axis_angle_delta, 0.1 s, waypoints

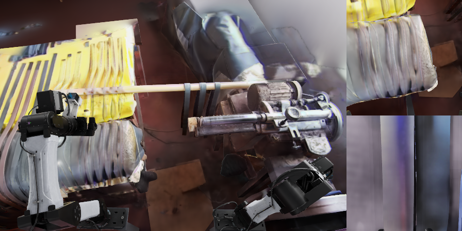R 157 -588 7, 9 -33 -94, -99 -11 -6, 37. L 277 332 314, 48 -1 -88, -1 -100 0, 95. Camera -104 -37 974, 55 3 -83, 2 -100 -2

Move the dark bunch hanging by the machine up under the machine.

right position: 0.4 -0.6 0.6; rotation: -0.61 -0.20 -0.77 1.6; gripper: 3.7
left position: 0.0 0.0 0.0
